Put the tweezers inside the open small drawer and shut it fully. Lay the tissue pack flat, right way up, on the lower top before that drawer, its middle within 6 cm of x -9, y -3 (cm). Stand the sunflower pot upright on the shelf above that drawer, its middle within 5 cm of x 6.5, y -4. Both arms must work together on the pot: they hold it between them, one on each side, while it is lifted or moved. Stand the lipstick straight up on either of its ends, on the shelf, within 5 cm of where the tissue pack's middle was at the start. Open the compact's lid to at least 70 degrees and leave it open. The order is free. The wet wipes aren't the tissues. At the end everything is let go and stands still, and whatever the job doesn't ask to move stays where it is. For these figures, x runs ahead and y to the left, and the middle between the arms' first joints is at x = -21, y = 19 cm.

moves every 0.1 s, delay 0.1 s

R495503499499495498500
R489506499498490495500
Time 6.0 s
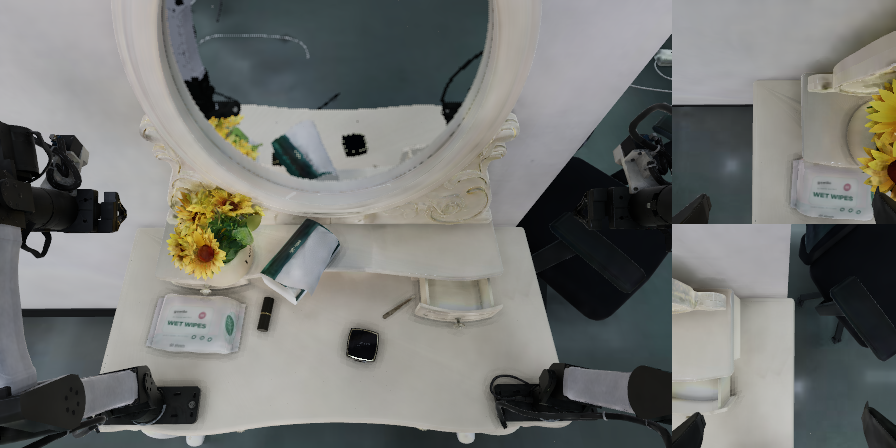C561 R617655343499589545600499505092 L397655340500589546600499501092

R476512497496482493493
R466516496495476491493
R458519494494471489490
R455521493494468488493
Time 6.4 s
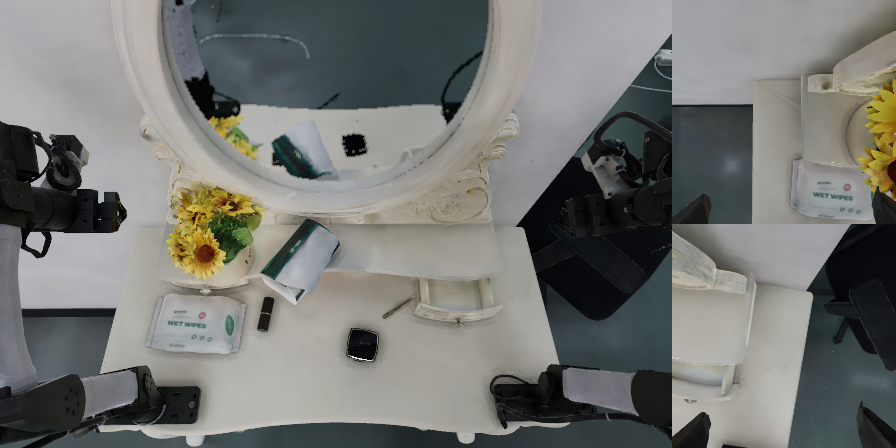C561 R606660342494592539596495527082 L397655340500589546600499501092

R454522492494467488490
R455524492494467488493
R454526492495466488490
R454527491495466488493
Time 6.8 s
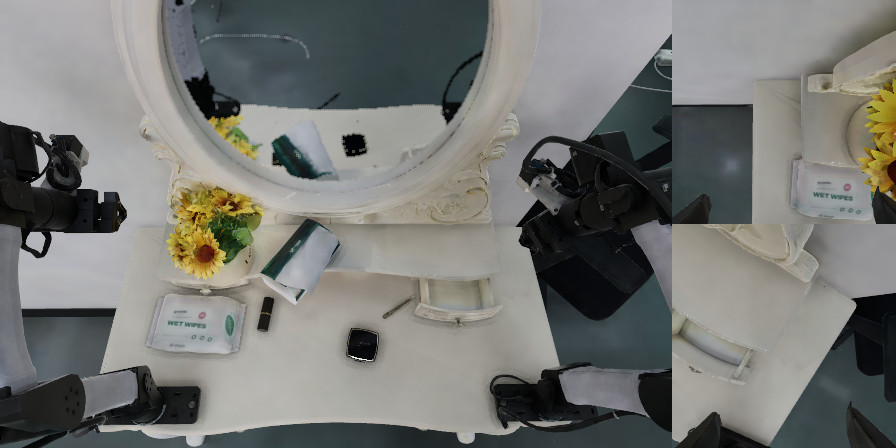C561 R588668339491596528579490561069 L397655340500589546600499501092

R454528489495465488490
R454529488496465488493
R454530487497465488490
R455531486497465488493
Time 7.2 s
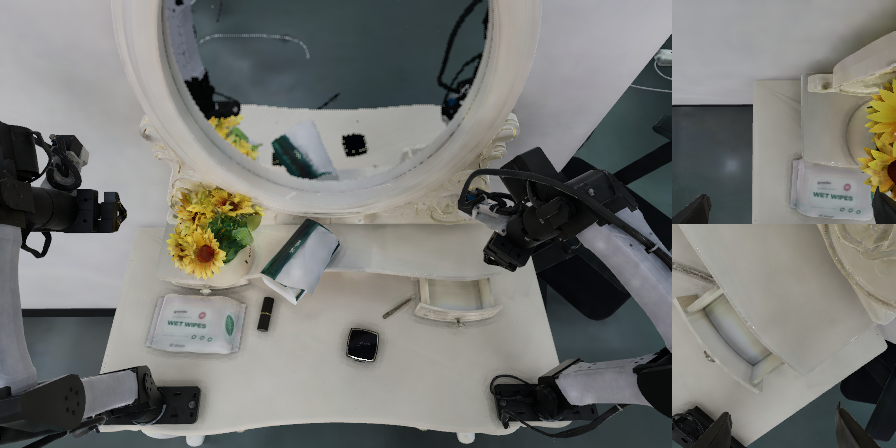C561 R571678334492598518548488587056 L397655340500589546600499501092

R456532485497465487490
R456534484497464487493
R457535484498463487492
R458537483499463487495
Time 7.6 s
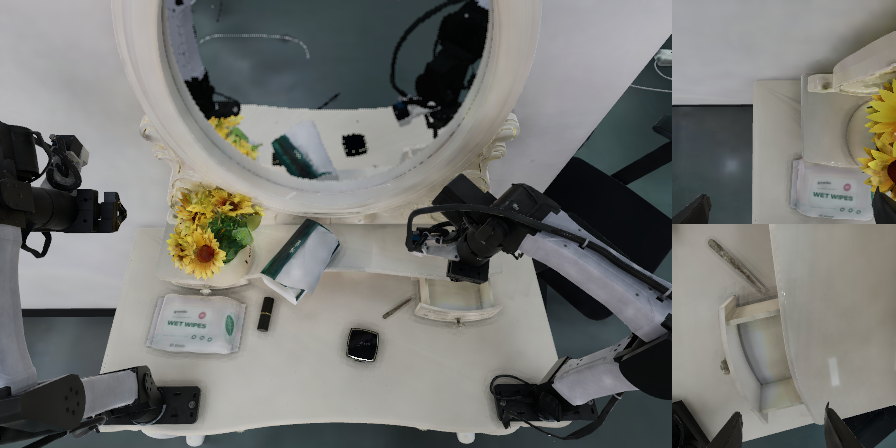C561 R553691328499599511506489599043 L397655340500589546600499501092

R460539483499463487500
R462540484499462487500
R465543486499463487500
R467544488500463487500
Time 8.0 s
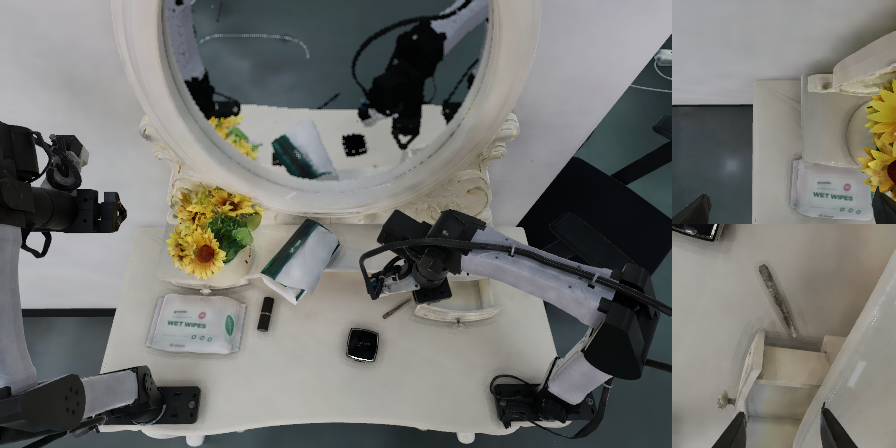C561 R541703323507599509472493596042 L397655340500589546600499501092

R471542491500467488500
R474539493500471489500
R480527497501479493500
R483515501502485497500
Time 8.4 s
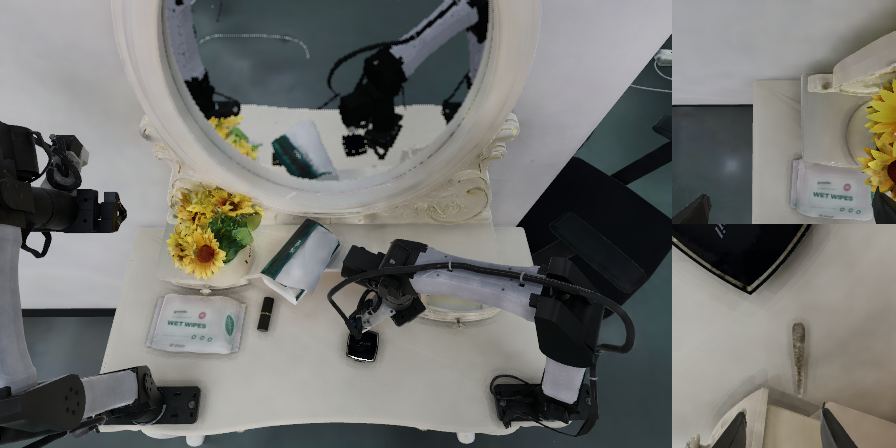C561 R534719319518598509445503583042 L397655340500589546600499501092

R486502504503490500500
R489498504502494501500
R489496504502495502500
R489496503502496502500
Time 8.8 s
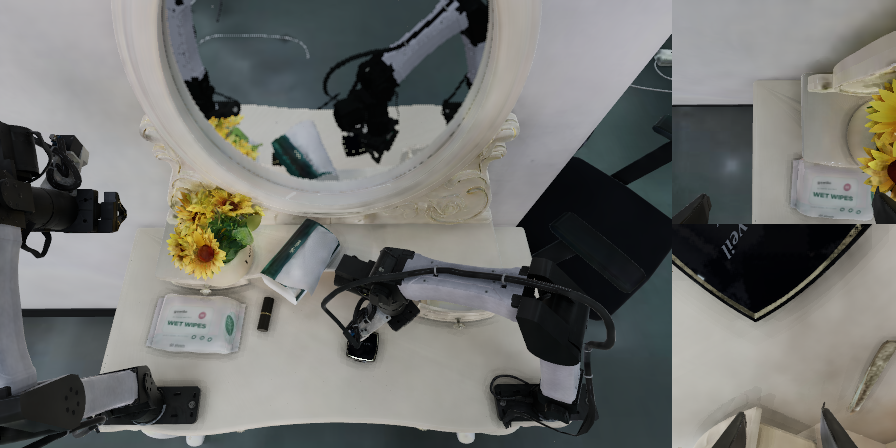C561 R533721319518598510440503580042 L397655340500589546600499501092

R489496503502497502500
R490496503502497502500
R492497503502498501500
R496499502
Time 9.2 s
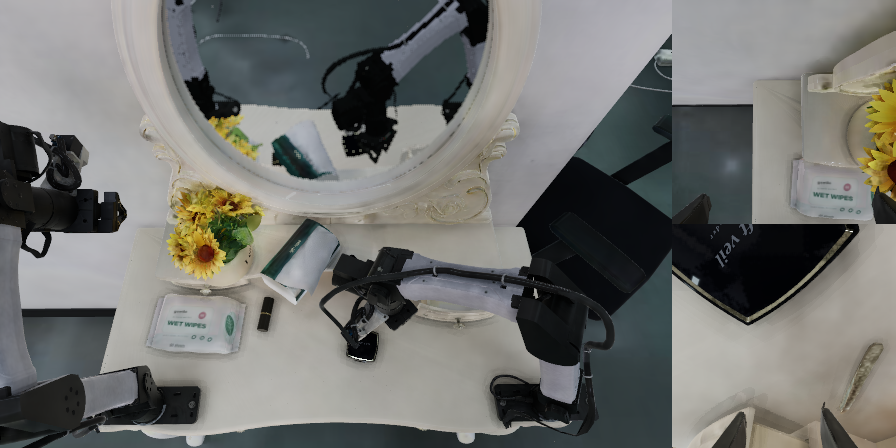C561 R531720319517598512438501579042 L397655340500589546600499501092

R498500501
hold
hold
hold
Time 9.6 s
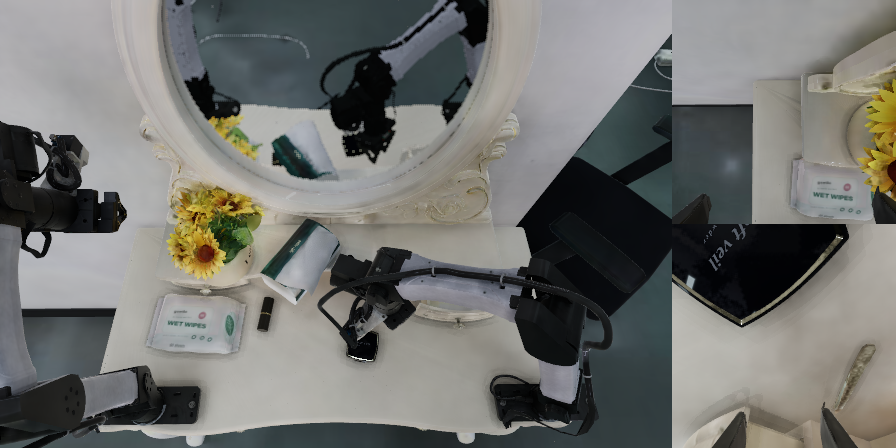C561 R531720320516598513438500578040 L397655340500589546600499501092

R501500506505505501495
R502500512511510502495
R500503518518515505489
R501505520523519507491
R505506520525521509484
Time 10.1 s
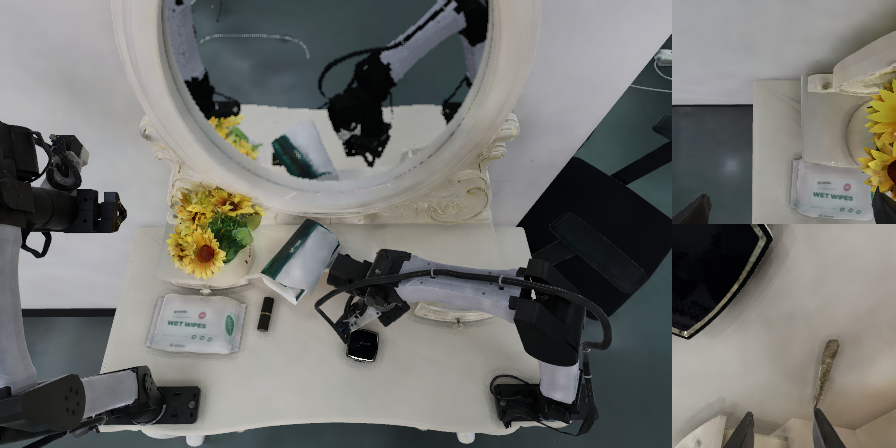C561 R527722325511596527445484582029 L397655340500589546600499501092

R506503522527523512488
R508498523529524514486
R509494523530524515491
R510493522529524516488
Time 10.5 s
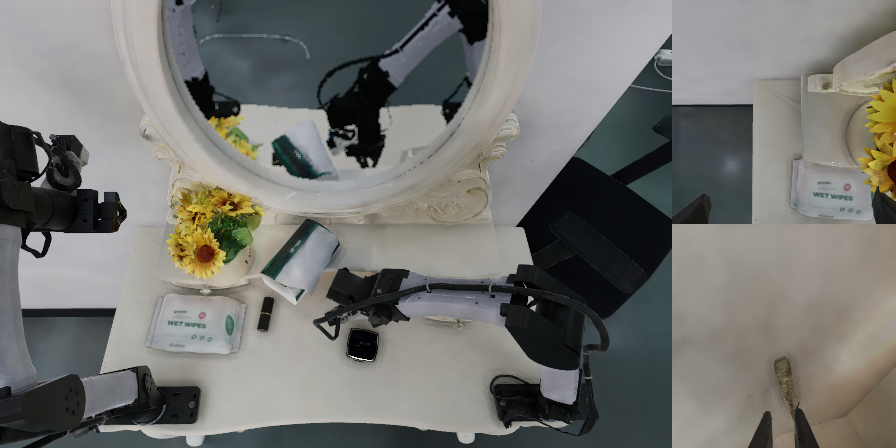C561 R524726332505586551466453582007 L397655340500589546600499501092

R511494521528523516493
R511496517524520515500
R511499513521517514500
R512503508515513509500
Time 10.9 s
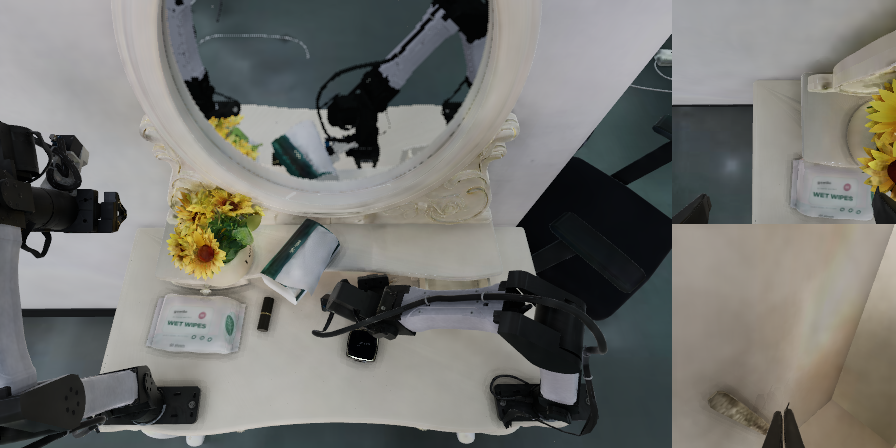C561 R522725338500570572492429570000 L397655340500589546600499501092

R514506504510510505500
R515507502505507501500
R514506500503505500500
R513506499502504499500
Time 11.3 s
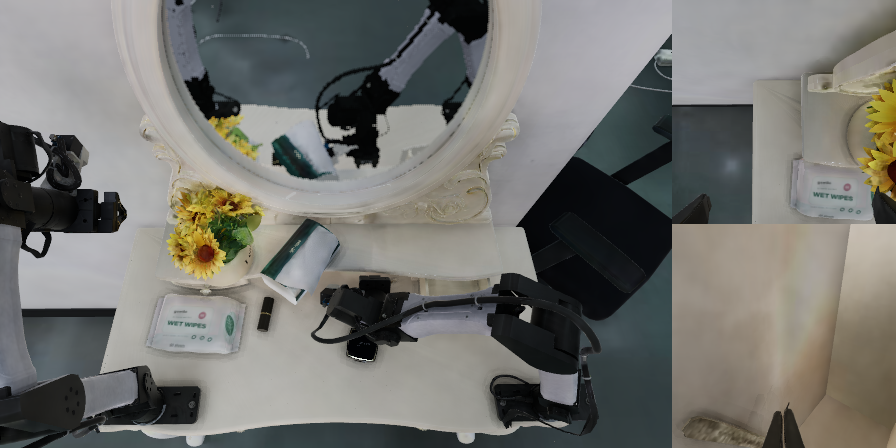C561 R522725340501564577499423564000 L397655340500589546600499501092

R513506499501503499500
R512507498501503499500
R509505499
R505501500
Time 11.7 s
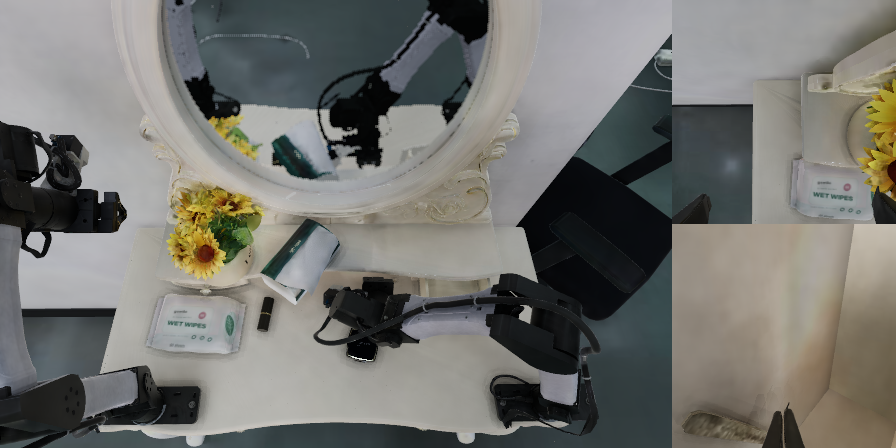C561 R525726339504563577500423563000 L397655340500589546600499501092

R502501500
hold
hold
hold
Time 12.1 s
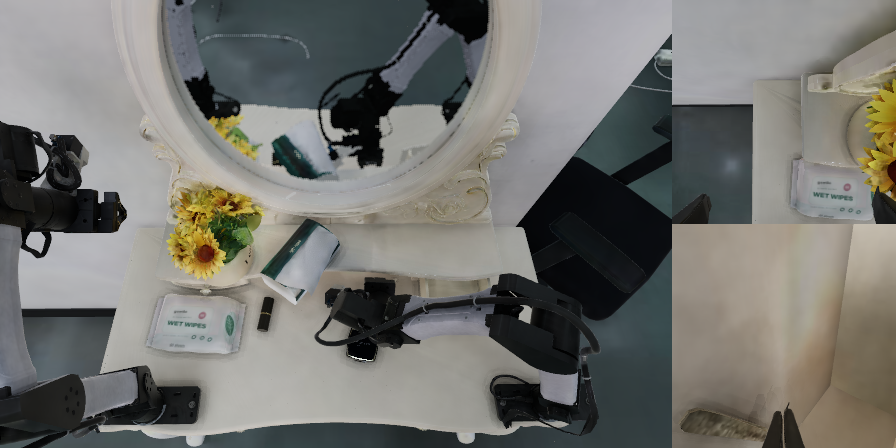C561 R525726339504563577501422563000 L397655340500589546600499501092

R502505500499500499500
R504510500499500498500
R504514501
R504515502
R503511503
R502508503
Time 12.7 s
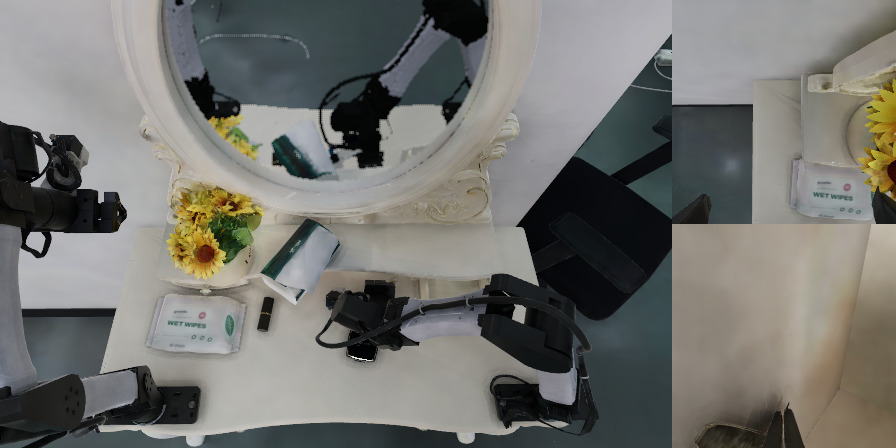C561 R525730339504563578501422563000 L397655340500589546600499501092

R502505502499499499500
R501503501
R499504496492497500500
R497505491486495502500
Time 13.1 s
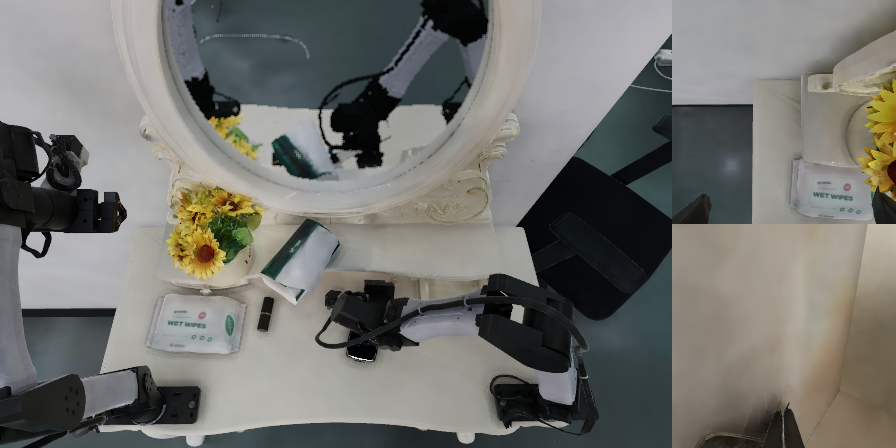C561 R525730339504563578501422563000 L397655340500589546600499501092

R498505485480492502500
R499504479475491502500
R501505474472489502500
R501505471471489503500
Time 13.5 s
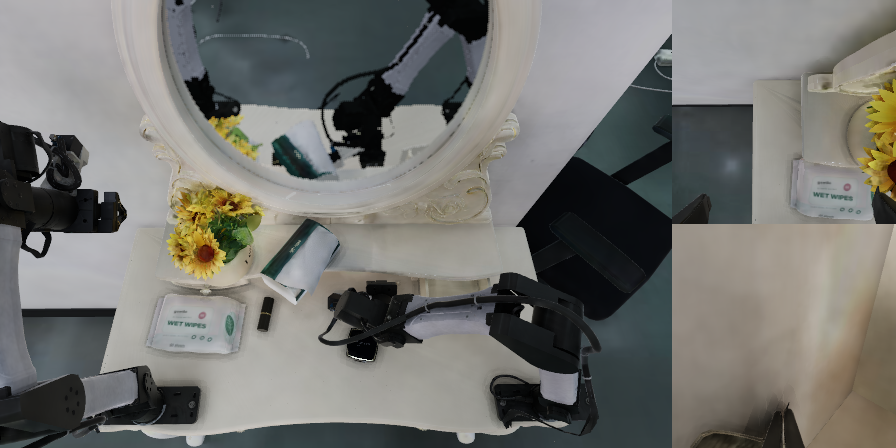C561 R526730336501574568498432574000 L397655340500589546600499501092

R499503469471488503500
R497502468470488504500
R499501469471488503500
R500500470471489502500
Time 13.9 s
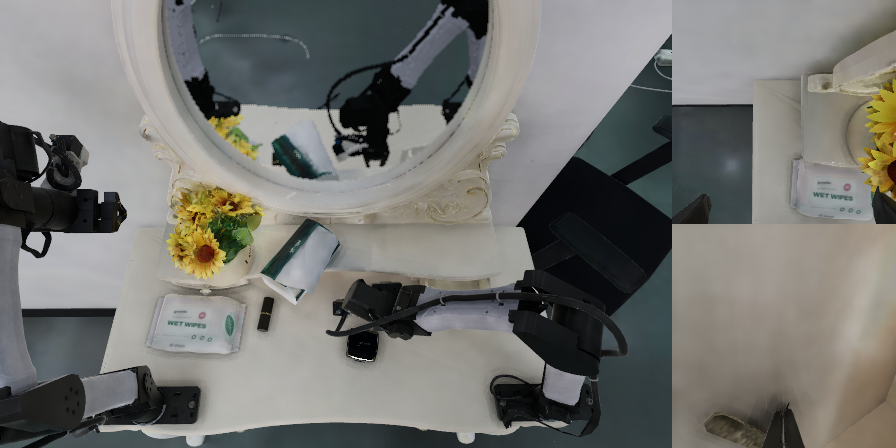C561 R528730329497587549493451587000 L397655340500589546600499501092

R499498475476491502500
R496495480480493502500
R493491484484493502514
R490487487486492502506
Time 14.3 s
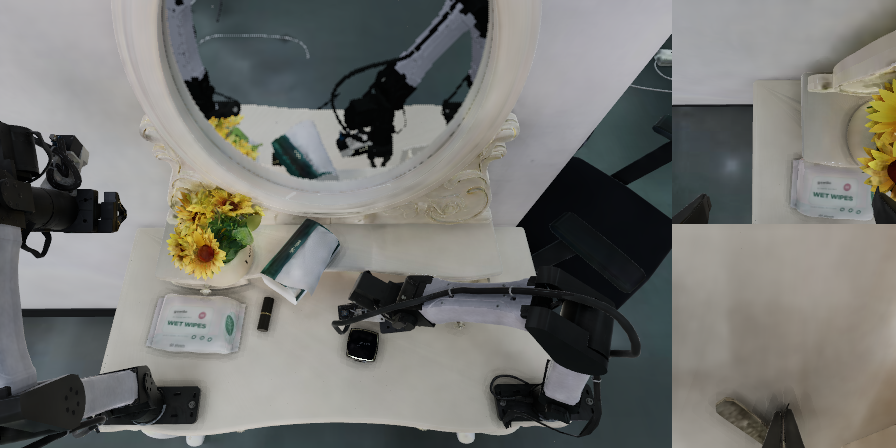C561 R531730324498594533488467594004 L397655340500589546600499501092

R487482489485492499520
R484477491484492495516
R483474493483493492526
R488475491483493490517
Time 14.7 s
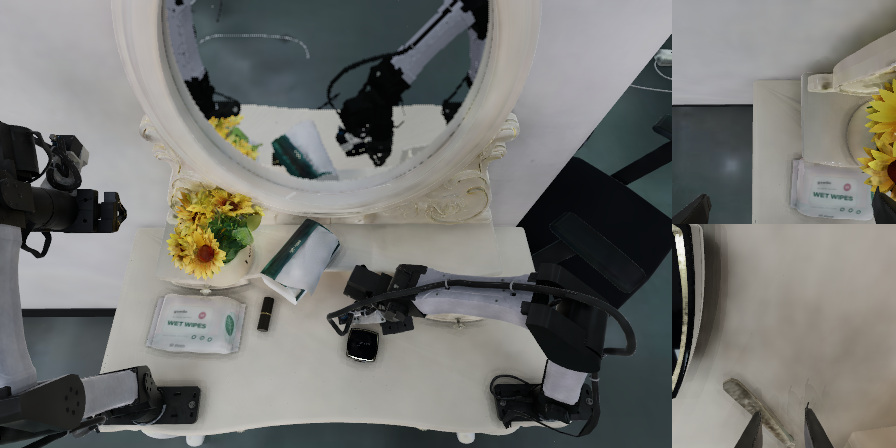C561 R531724319512598516479487597035 L397655340500589546600499501092

R491480492486495493508
R491484495489496497500
R491490497492497501500
R490493499495498503500
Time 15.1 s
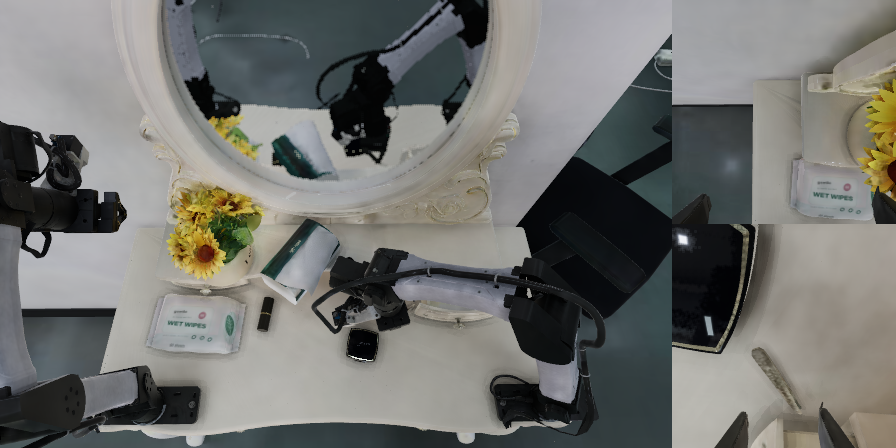C561 R531721318520598508475497597039 L397655340500589546600499501092

R491494500496498503500
R492494500496499503500
R493494500496499503500
R493495500496499504500
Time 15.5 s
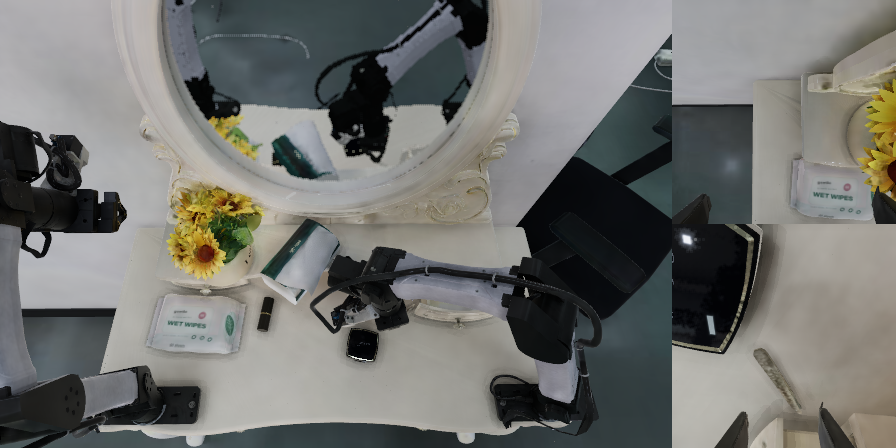C561 R531721318519598507475498597039 L397655340500589546600499501092

R494496500497499503500
R497497500
R497498500
hold
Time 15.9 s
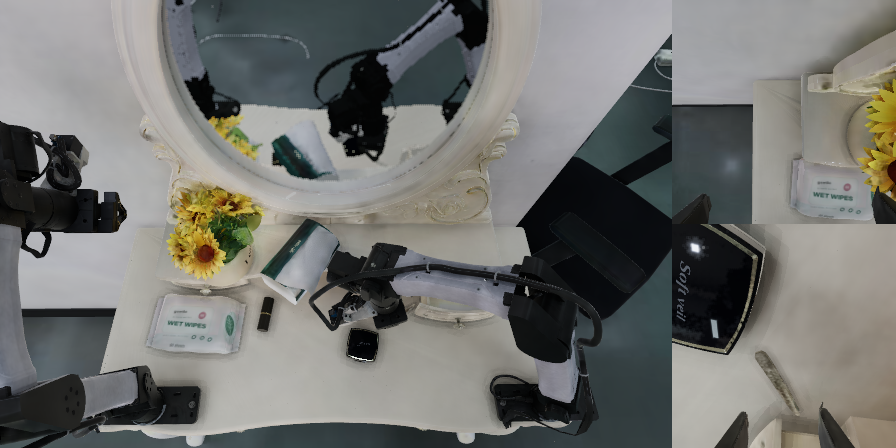C561 R529720318517599505474500597039 L397655340500589546600499501092

hold
hold
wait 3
R502501499499494501500
R503502497498487501500
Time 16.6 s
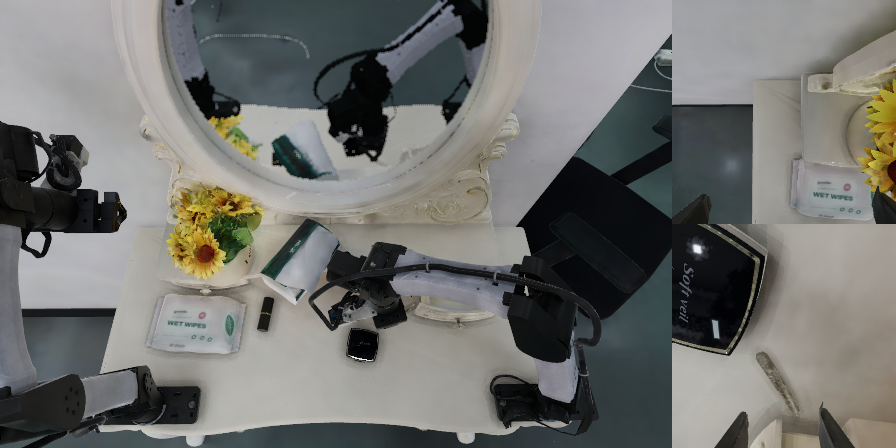C561 R529720318517598504473500596039 L397655340500589546600499501092

R505507495497481503500
R508512493496476504500
R511511492497477505494
R509507494498478507494
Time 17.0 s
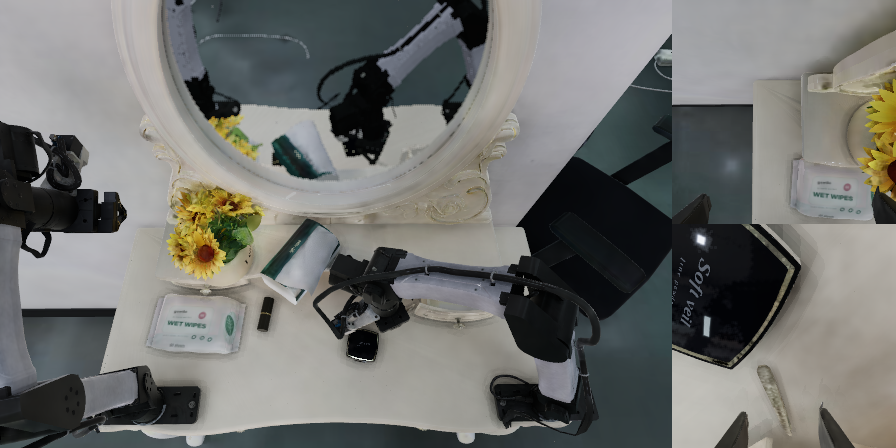C561 R530725317513599504455502589037 L397655340500589546600499501092

R508504495499483506495
R508505495499488504500
R508510495499492501500
R508514496500496500500
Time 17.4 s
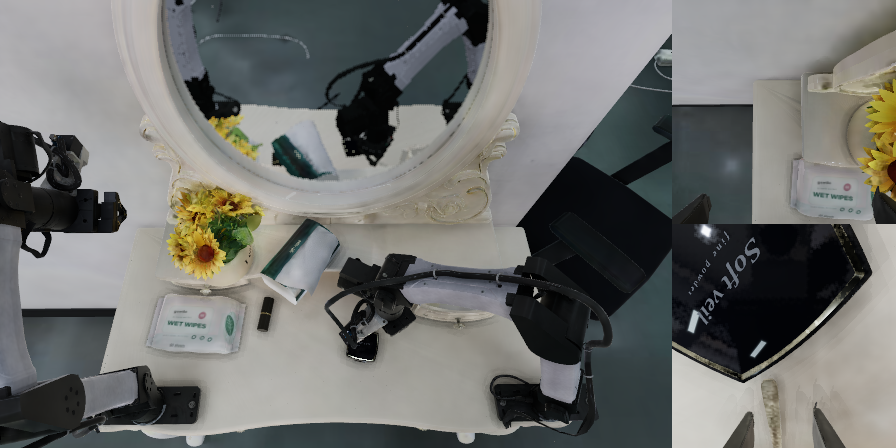C561 R531729317508600504443501582032 L397655340500589546600499501092

R508513496500498500495
R509513496499499499495
R508507496
R506503497500499499500
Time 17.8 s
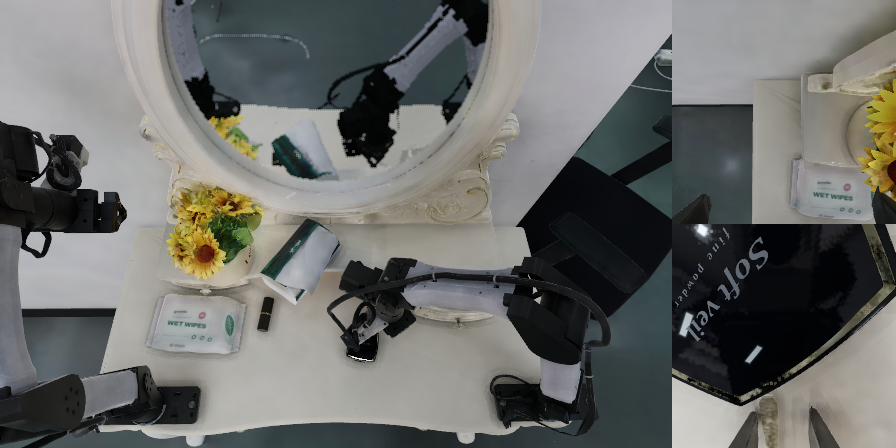C561 R530731317506600505442499581028 L397655340500589546600499501092

R506503497500499500472
R506503497500499499472
R507503496499500499491
R507503496499500499490
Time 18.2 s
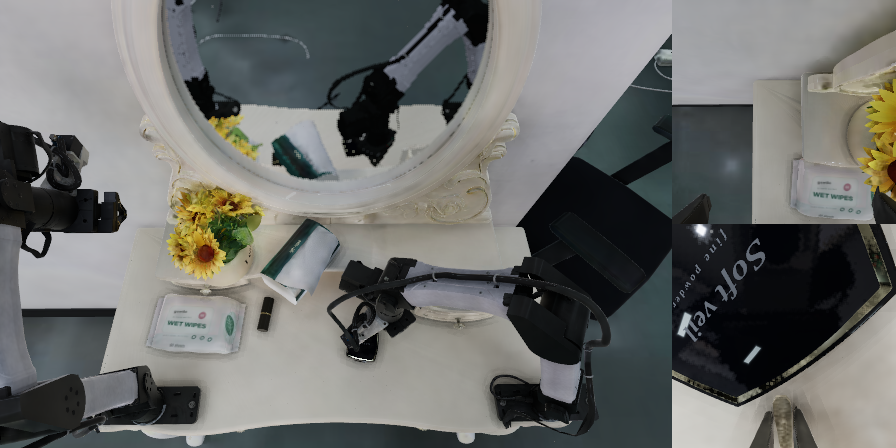C561 R530731317506600506442499581010 L397655340500589546600499501092

R507503496499500499490
R507503496
R507503496
R506503496
R505503497
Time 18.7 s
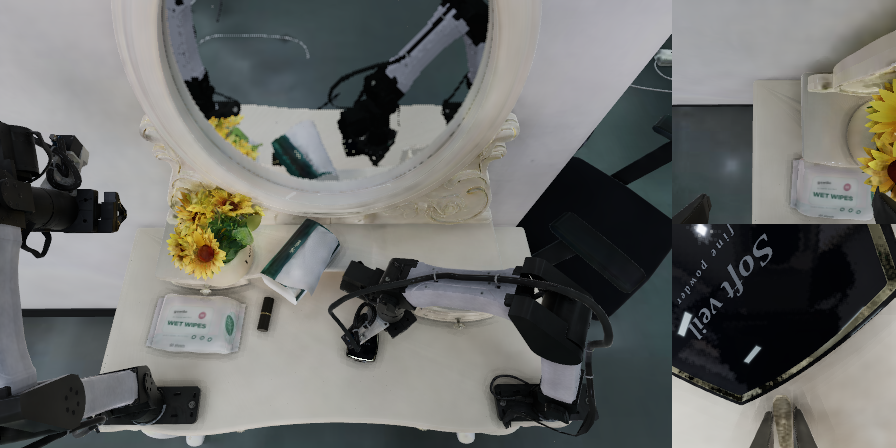C561 R531731317506600506441499581010 L397655340500589546600499501092

R504503497
R504503497
R504503497
R504503497
R500496498
R497489499500500500490
R493477499500501501490
R486466501502502503490
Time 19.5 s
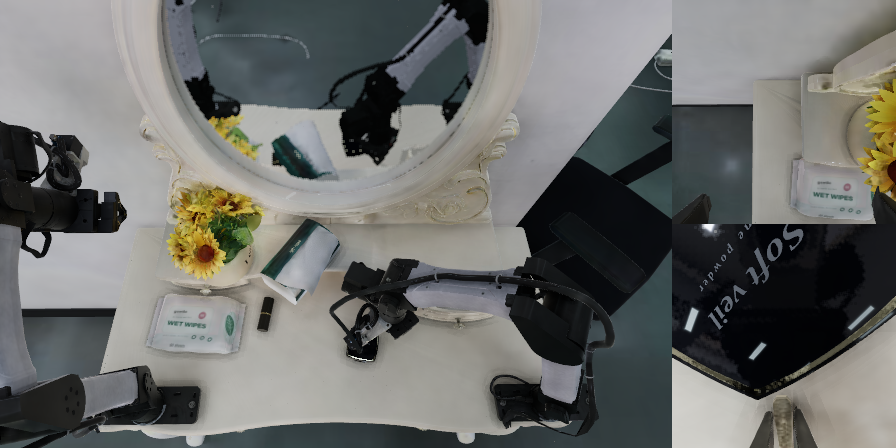C561 R534730315510599503442503581010 L397655340500589546600499501092

R478456503504505507490
R475451505506507510490
R478445505508510512490
R480442506509513513490
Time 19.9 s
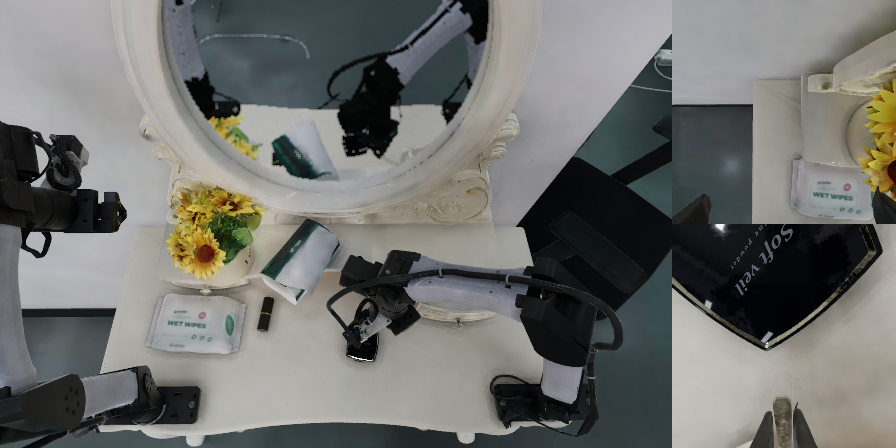C561 R532721316509600504446502584010 L397655340500589546600499501092

R499445511509519511490
R516449516508524509490
R540461521506529506490
R558473525505533503490
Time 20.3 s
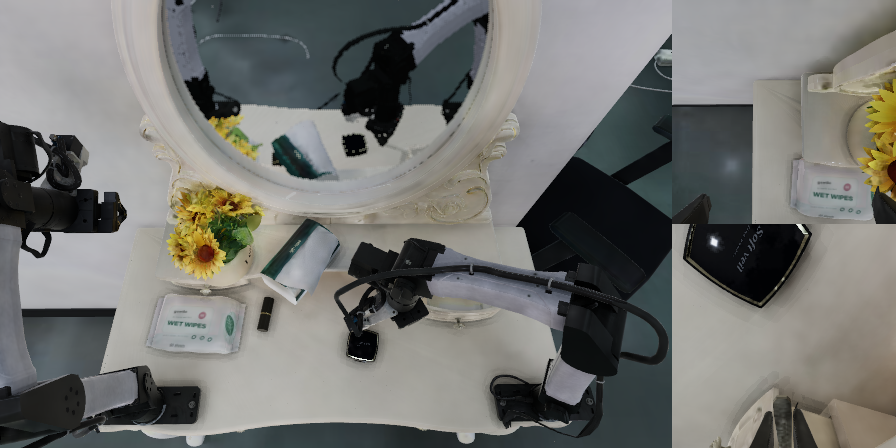C561 R539706319503600507468494594010 L397655340500589546600499501092

R562486520503530499490
R556493516502526498490
R538495511503519499490
R527494508503514499491
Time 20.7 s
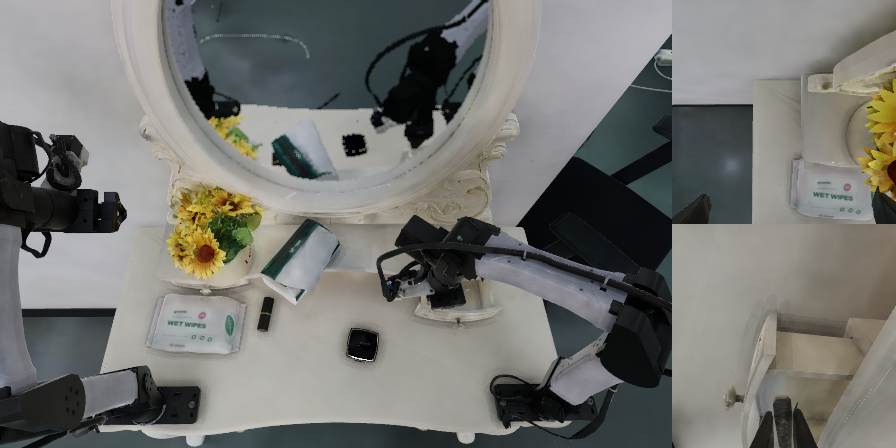C561 R557705324507600505493496600010 L397655340500589546600499501092

R513493505504508500491
R506493504503504500491
R503493504503503500491
R501492504504502500491
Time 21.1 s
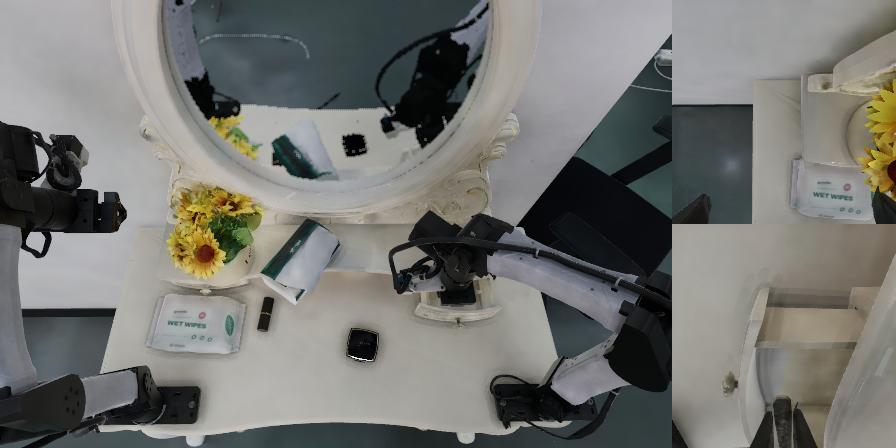C561 R559705324507600505496496600010 L397655340500589546600499501092

R501493503504502501491
R501493503504502501491
R501493503503502500491
R500496502
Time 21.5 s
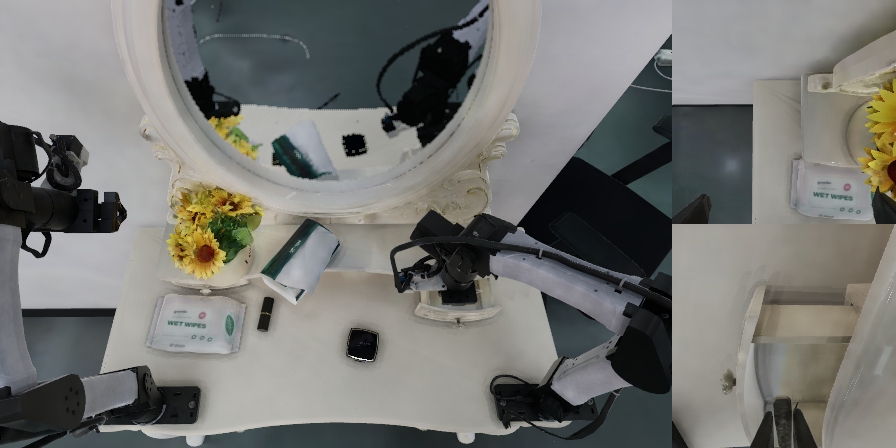C561 R559704324507600506498494600010 L397655340500589546600499501092

R499497502
R498498503
R498498502
R498498502
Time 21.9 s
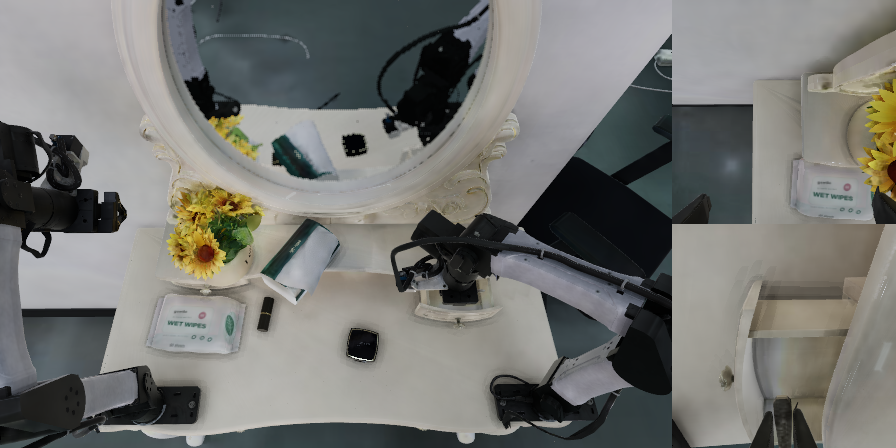C561 R560704324508599507499493600010 L397655340500589546600499501092

R497498502
R497498502
R497498502
R498499501
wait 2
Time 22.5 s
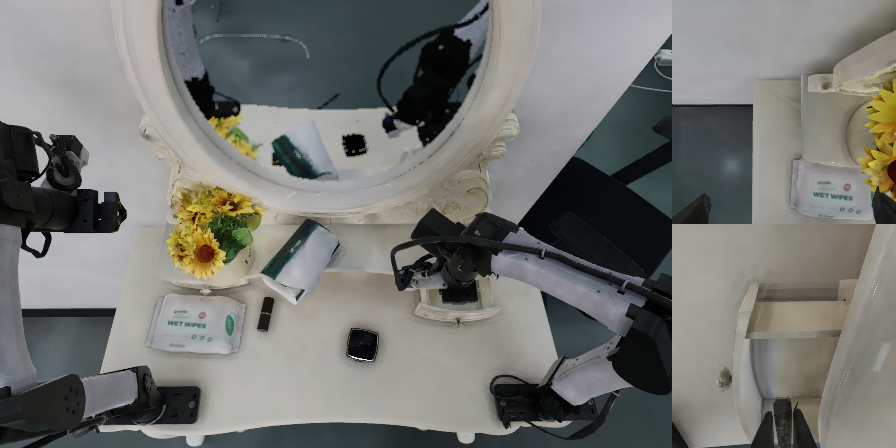C561 R559703325507599508499492600010 L397655340500589546600499501092

hold
R501506499
R502512497
R504523495
R506534493498499498491
R509538493497499497491
R509539494497500497491
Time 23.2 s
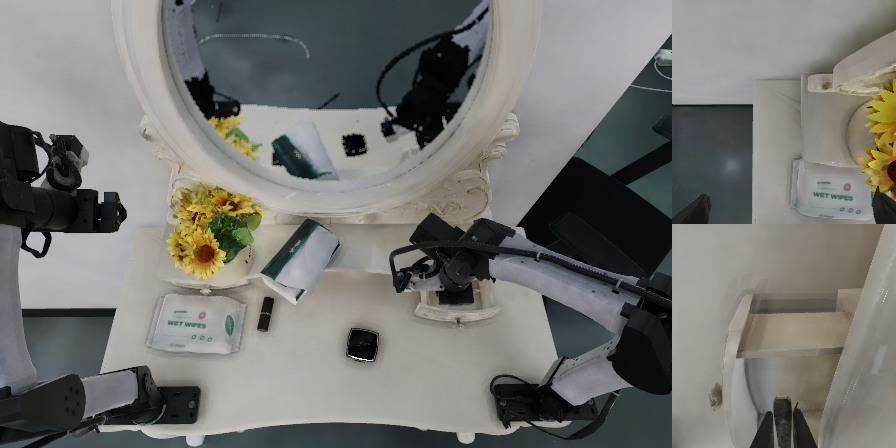C561 R558709326505599510499490599010 L397655340500589546600499501092

R510536494496500496491
R511533493496499496491
R510527494496499496491
R509523494497499497491
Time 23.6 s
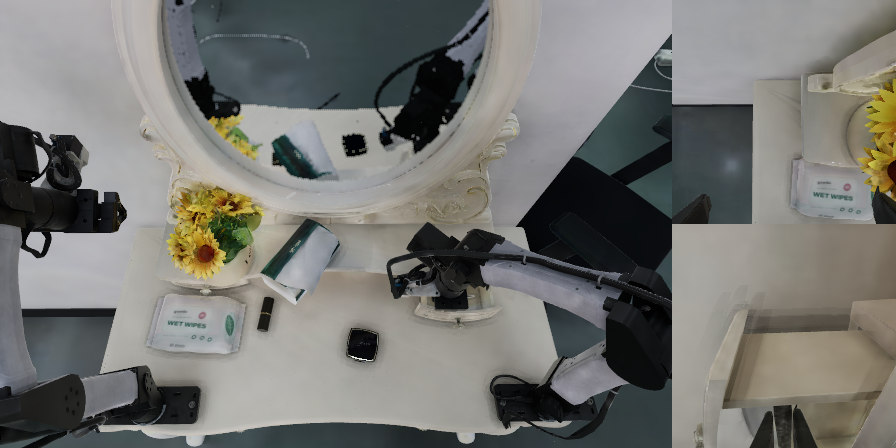C561 R558717326505599510500490600010 L397655340500589546600499501092

R509518494497499497514
R510515493496499497508
R509513493496499496500
R509513493496499496500
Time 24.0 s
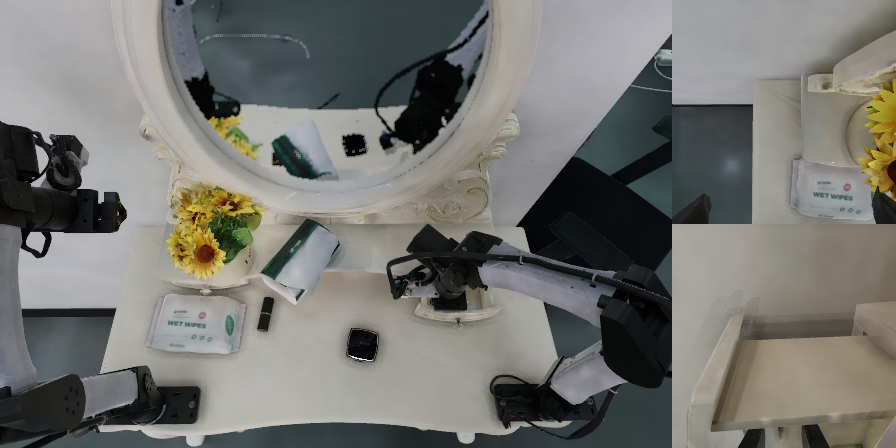C561 R559719326505599510500490600018 L397655340500589546600499501092

R508512492497498497500
R508511493497498497500
R506509494497498498500
R502498497499499499500
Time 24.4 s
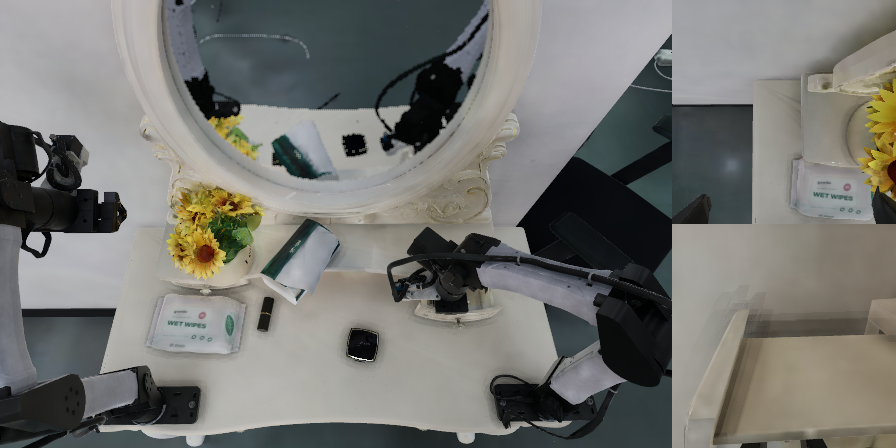C561 R560720325507599508499492600018 L397655340500589546600499501092

R499490498
R498476498501501500494
R497462499502502500494
R493458502508505503495
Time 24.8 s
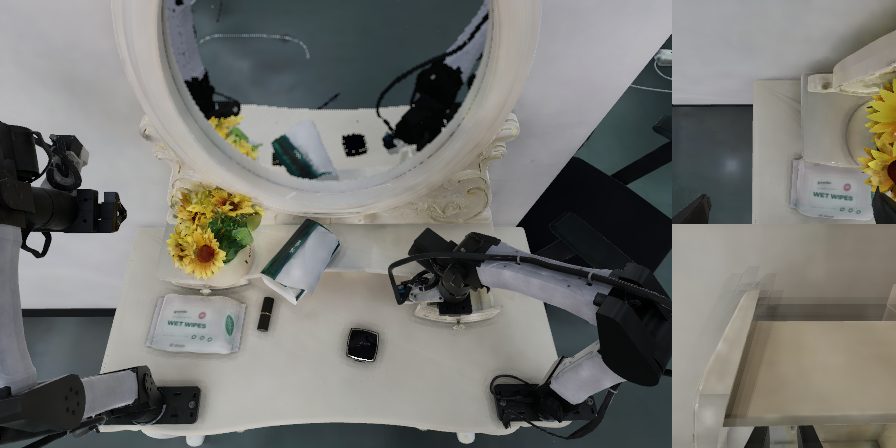C561 R563718322513599503499497600012 L397655340500589546600499501092

R490459503514508506500
R495468487518508507500
R500476472520507507500
R510497461520506506500
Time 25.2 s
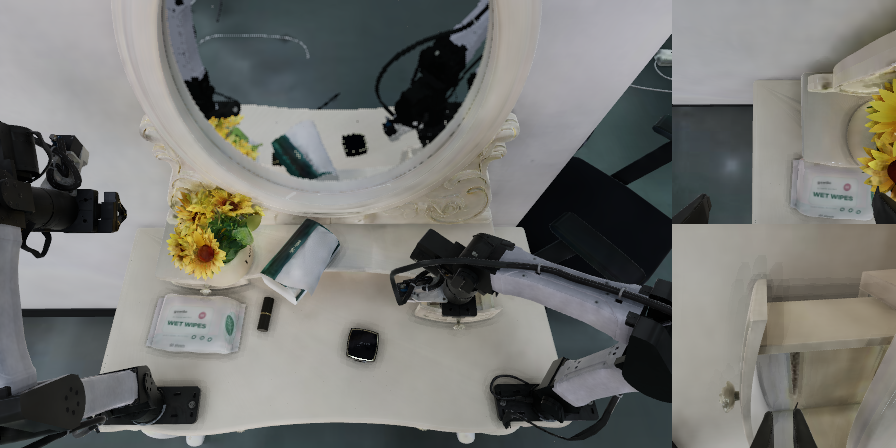C561 R562709317509598516501484599010 L397655340500589546600499501092

R515514462520507505500
R517529470518505504490
R515534478517503505490
R510525491514500504500
